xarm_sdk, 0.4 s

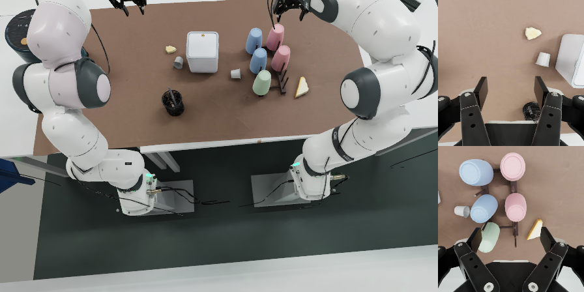R 523 -304 278, -3 2 -100, -1 -100 -2, 87. L 605 304 287, -2 -6 -100, -3 -100 6, 60. Camera -221 28 1098, 29 -2 -96, -8 -100 -1
right.set_servo_cartesian([522.7, -304.2, 278.1, -178.9, 1.6, -0.6])
right.set_gripper_position(847)
left.set_servo_cartesian([604.8, 303.8, 287.1, 176.3, 1.0, -1.6])
left.set_gripper_position(582)

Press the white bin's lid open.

right.set_servo_cartesian([472.8, -278.6, 247.8, -179.1, 0.0, 1.0])
left.set_servo_cartesian([601.1, 244.6, 265.7, 171.7, 1.0, -1.6])
left.set_gripper_position(586)
